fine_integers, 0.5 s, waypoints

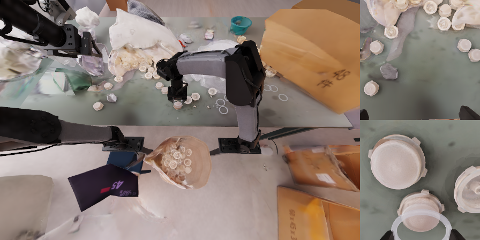R 254 21 51, 0 0 -100, -1 -100 0, 55. L 276 356 320, 49 0 -87, 0 -100 0, 92. Camera -90 0 565, 39 1 -92, 2 -100 -1
25398,2140,5111,31372,-98,-32,5484,27621,35612,32039,-30400,-27,-7889,9200

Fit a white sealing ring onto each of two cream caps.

24884,2240,3781,31344,-146,-51,4865,27617,35608,32043,-30401,-25,-7891,9200
